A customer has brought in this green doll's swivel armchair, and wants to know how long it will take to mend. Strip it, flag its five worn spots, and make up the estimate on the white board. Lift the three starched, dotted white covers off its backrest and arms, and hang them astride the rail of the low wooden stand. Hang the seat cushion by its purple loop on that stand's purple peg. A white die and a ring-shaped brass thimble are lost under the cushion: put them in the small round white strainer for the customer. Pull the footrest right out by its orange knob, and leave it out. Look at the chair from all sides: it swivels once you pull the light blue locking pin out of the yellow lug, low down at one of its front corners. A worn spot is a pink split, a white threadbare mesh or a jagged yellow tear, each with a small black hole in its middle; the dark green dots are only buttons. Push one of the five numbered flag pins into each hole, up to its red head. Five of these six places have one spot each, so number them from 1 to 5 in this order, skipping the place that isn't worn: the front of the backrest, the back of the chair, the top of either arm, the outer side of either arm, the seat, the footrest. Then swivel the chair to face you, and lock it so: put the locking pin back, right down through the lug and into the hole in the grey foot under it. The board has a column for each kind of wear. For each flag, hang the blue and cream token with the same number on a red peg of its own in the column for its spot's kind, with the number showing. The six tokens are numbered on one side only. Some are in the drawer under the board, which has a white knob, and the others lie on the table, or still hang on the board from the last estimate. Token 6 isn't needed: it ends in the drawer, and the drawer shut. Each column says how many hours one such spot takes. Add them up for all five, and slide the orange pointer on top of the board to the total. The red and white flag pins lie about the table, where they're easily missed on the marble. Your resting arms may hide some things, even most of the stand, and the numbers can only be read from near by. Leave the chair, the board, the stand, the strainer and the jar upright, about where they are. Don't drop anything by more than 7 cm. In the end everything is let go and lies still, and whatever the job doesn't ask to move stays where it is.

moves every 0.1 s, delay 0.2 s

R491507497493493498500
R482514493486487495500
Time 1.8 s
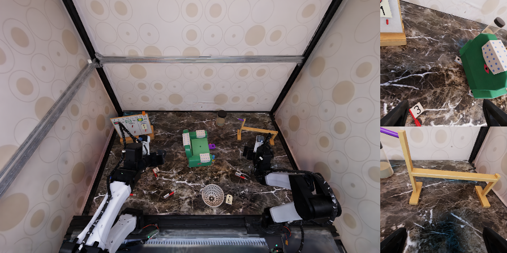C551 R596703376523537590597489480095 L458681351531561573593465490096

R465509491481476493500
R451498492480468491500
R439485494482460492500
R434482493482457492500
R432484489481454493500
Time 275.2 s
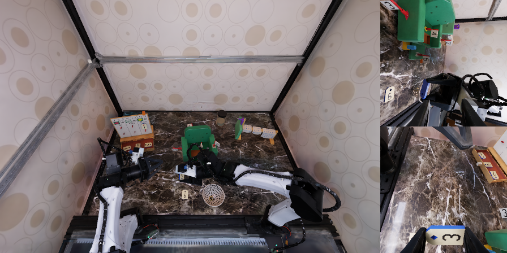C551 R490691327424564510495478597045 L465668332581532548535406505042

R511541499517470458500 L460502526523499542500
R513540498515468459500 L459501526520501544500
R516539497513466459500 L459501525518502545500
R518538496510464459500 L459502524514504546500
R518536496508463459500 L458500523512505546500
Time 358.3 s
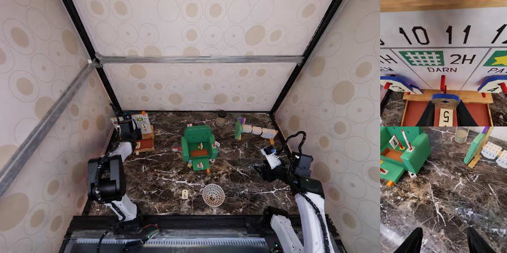C551 R585682336465567566588499547055 L416693395478560577597505524029

L496500503
L496500503
L496500504
L496500504
L496500505
L496500506
L496501506
L496501507
L496501507
L496501507
L495501508
L495501509
L496503507
L497505505
L498505504
L498505504
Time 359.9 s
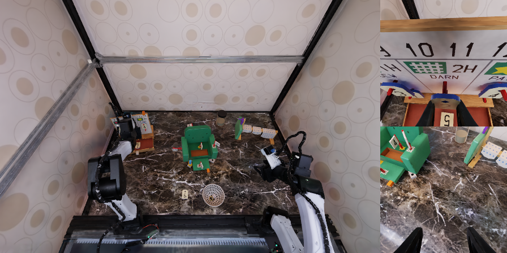C551 R585682336465567566588499547055 L415692397478559578597505524029

L498505504
L498505503
L498506502
L499505500
hold
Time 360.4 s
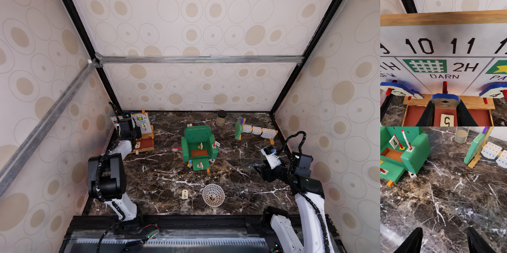C551 R585682336465567566588499547055 L415693398478559577597505524029

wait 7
L500501500
L499501502499499499490
L499502503
L499502505
L499504504
L499504503
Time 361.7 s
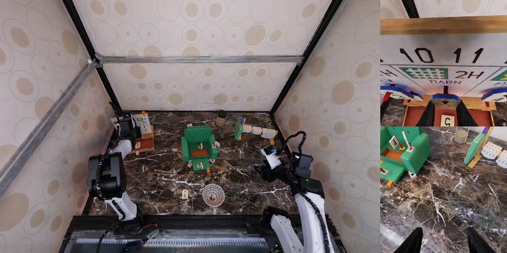C551 R585682336465567566588499547055 L415692399478559577597505524029

L499504502
L499503502
L499503502
L500503502
L500503502
L500502501
hold
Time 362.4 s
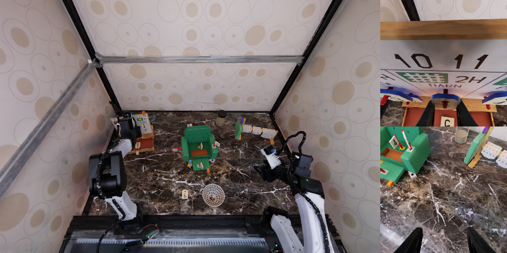C551 R585682336465567566588499547055 L414693399478560577597504525029

hold
hold
L500501500500500501514
L499501499500500501509
L499501499500500501508
hold
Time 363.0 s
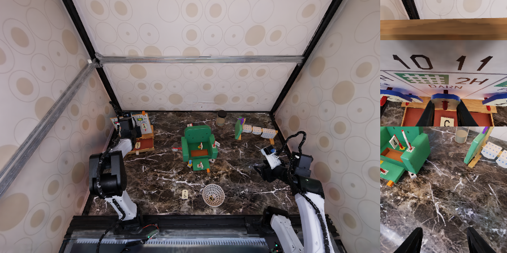C551 R585682336465567566588499547055 L414693399478560577597504525039

hold
hold
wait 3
L501501495499501500515
L503501490499501500515
L508504474497501499509
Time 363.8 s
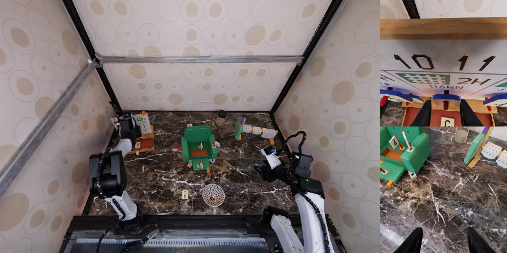C551 R585682336465567566588499547055 L414693399477560577597504525044

L512504460496502498500
L512512464493503496500
L510523474490503494500
L508532485489503494500
L508540485487503493500
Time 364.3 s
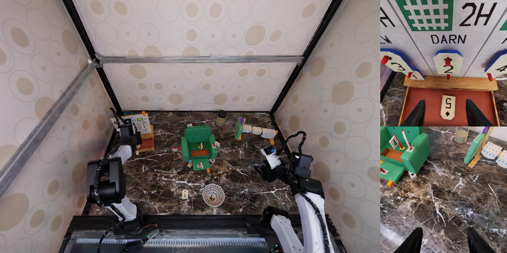C551 R585682336465567566588499547055 L416698389479565573597504524053

L505535487489502494500
L503526490491501496500
L502515493495501497500
L503509494496501497500
L503507495497501497500
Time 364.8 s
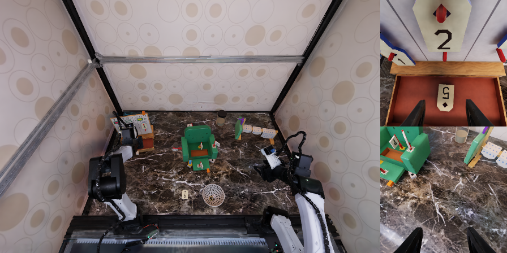C551 R585682336465567566588499547055 L418708386483573566597503522053

L502507495497501498500
L502507495497501498500
L502506495497501498500
L502506495497500498500
L501505496
L501504497
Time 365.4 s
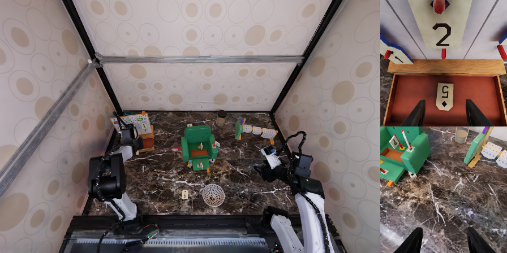C551 R585682336465567566588499547055 L418709386484574565598502522053

L501502498
hold
hold
hold
hold
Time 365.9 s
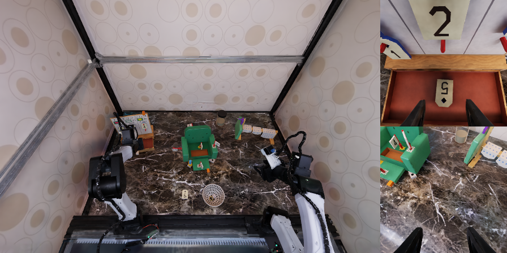C551 R585682336465567566588499547055 L418710385485576564598502522053

L498503506
L497507511501500499500
L496511515
L495507521504499499500
L495501524507499500500
L495497524508500501500
L495495521508500501500
L496494518507500501500
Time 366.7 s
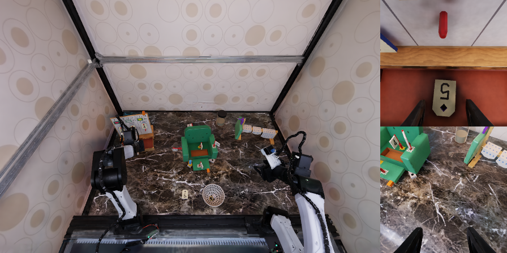C551 R585682336465567566588499547055 L418719387486578560598501522053

L496494517507500501500
L497495515506500501500
L497498514505500501500
L498501511504500501500
L498502509
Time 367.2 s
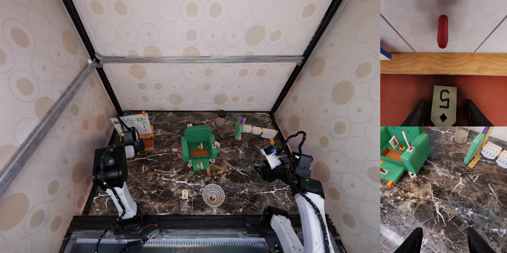C551 R585682336465567566588499547055 L417720389486576563598500522053

L498502507
L499502504
L499502503
L499502503
L499502503
